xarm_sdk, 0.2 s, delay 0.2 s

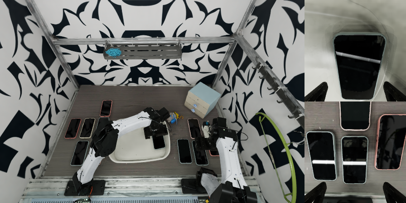R 175 -342 109, 20 1 -98, 1 -100 -1, 90. L 272 -79 47, 2 -13 -99, 15 -98 13, 90. Camera -128 -42 885, 63 -1 -78, -2 -100 0
right.set_servo_cartesian([175.3, -342.1, 109.2, -179.4, -11.3, 0.3])
right.set_gripper_position(841)
left.set_servo_cartesian([271.5, -78.8, 46.9, 172.7, -0.3, 8.5])
left.set_gripper_position(847)

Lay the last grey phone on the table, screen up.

right.set_servo_cartesian([174.6, -341.1, 113.4, -179.2, -10.8, 0.4])
right.set_gripper_position(848)
left.set_servo_cartesian([273.6, -77.6, 44.8, 172.9, -0.1, 8.1])
left.set_gripper_position(850)
